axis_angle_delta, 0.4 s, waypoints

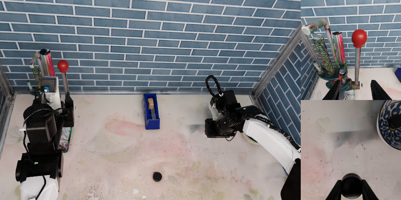R 469 -223 100, 35 -3 -94, -3 -100 2, 33. L 470 317 322, 98 -3 -18, -3 -100 -2, 50. Camera 3 194 888, 61 -19 -77, -12 -98 14

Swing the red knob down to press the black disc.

right position: 5.6 -9.9 0.8; rotation: 0.02 -0.26 -0.97 10.5; gripper: 2.0
left position: 6.2 -1.1 3.9; rotation: -0.25 0.97 0.03 3.1; gripper: 5.0
